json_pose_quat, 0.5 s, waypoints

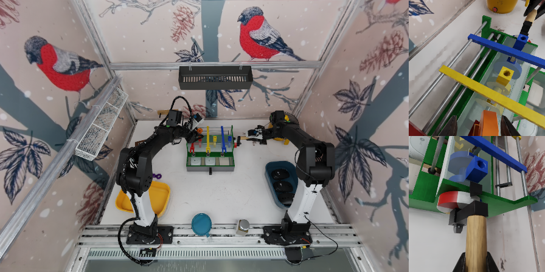R 450 -187 140, 30 72 -62, 88 4 48, 19. L 449 87 178, 39 -73 -57, -88 -47 0, 44. Camera -150 55 848, 66 1 -75, 0 -100 -1
{"right": {"position": [0.450, -0.187, 0.140], "rotation": [0.113, -0.550, -0.713, -0.420], "gripper": 0.019}, "left": {"position": [0.449, 0.087, 0.178], "rotation": [0.240, 0.760, -0.454, 0.399], "gripper": 0.044}}

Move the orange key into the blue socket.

{"right": {"position": [0.452, -0.197, 0.141], "rotation": [0.123, -0.543, -0.717, -0.420], "gripper": 0.010}}
